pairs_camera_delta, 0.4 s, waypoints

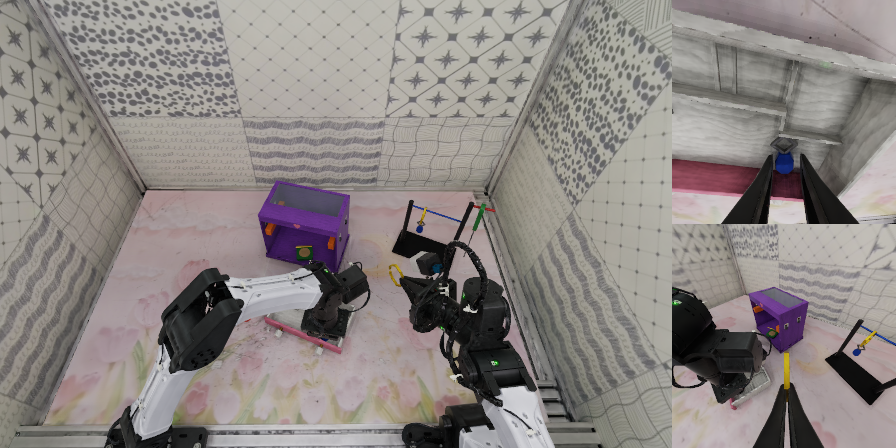R 142 120 738, -53 -39 75, 82 -44 36, 4. L -24 271 895, 1 63 77, 98 15 -13, 28. Camera 884, 1 -63 -78

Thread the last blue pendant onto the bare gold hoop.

R: position x=+0 y=+0 z=+0 grip=-4 | L: position x=-1 y=+0 z=+1 rotation rx=+0.6 ry=-0.3 rz=+0.1 grip=-5
